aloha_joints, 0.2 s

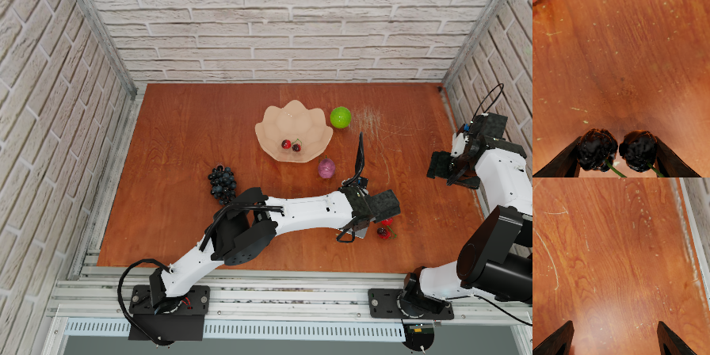R joints -21 82 62 -46 -2 -2, 310 -419 126, 36 -12 -92, -32 -95 0, 70. L joints -71 135 110 -52 -19 -48, 215 -159 36, 37 -10 -92, -35 -93 -4, 58. Camera -131 34 862, 50 3 -86, 2 -100 -2
[-1.243, 2.358, 1.923, -0.916, -0.326, -0.834, 0.63, -0.367, 1.439, 1.076, -0.807, -0.027, -0.036, 0.77]

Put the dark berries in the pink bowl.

[-1.244, 2.317, 1.959, -0.955, -0.328, -0.835, 0.59, -0.389, 1.443, 1.102, -0.804, -0.028, -0.038, 0.76]
